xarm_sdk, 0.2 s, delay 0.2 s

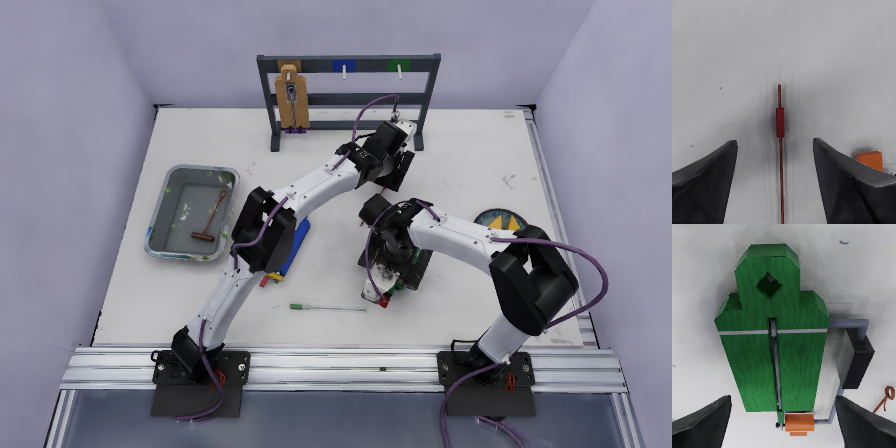R 248 -130 50, 6 -2 -100, 44 90 1, 86. L 458 -107 64, 58 -34 -74, -50 -86 0, 61. Camera -148 8 966, 46 1 -89, 0 -100 -1
right.set_servo_cartesian([248.4, -130.3, 50.0, 179.4, 3.5, 153.6])
right.set_gripper_position(845)
left.set_servo_cartesian([457.7, -106.9, 63.8, 179.8, -42.0, -30.1])
left.set_gripper_position(607)

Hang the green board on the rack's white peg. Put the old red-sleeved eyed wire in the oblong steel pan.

right.set_servo_cartesian([235.1, -129.1, 44.8, 179.9, 0.3, 154.4])
right.set_gripper_position(850)
left.set_servo_cartesian([457.3, -106.5, 62.7, 179.9, -41.8, -30.2])
left.set_gripper_position(617)
